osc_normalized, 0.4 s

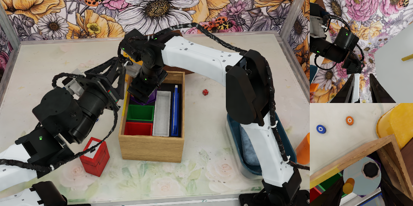R 357 39 112, 25 14 -96, 79 -60 12, 76. L 234 102 348, 85 -51 15, 4 34 94, 32. Camera -240 47 813, 61 -4 -79, -6 -100 0

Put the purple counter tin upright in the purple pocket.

[0.011, 0.015, -0.016, 0.188, -0.039, 0.015, 0.24, 0.000, 0.000, 0.000, 0.000, 0.000, 0.000, 0.29]
